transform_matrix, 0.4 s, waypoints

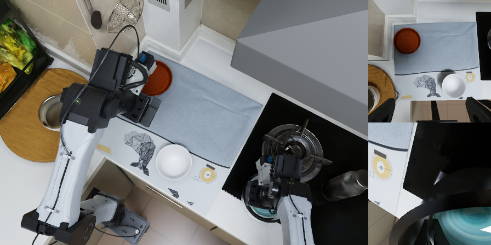R 255 -95 58, -5 31 -95, 37 -88 -31, 9. L 271 268 315, 48 -2 -88, -1 -100 2, 92. Camera 42 7 1055, 29 17 -94, 51 -86 0
right matrix: 0.929 0.367 -0.048 0.255 0.363 -0.878 0.312 -0.095 0.072 -0.307 -0.949 0.058; gripper: 0.009
left matrix: 0.876 -0.007 0.483 0.271 0.002 -1.000 -0.018 0.268 0.483 0.017 -0.876 0.315; gripper: 0.092

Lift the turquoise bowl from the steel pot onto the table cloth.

right matrix: 0.917 0.394 0.055 0.263 0.379 -0.908 0.177 -0.092 0.120 -0.141 -0.983 0.072; gripper: 0.000
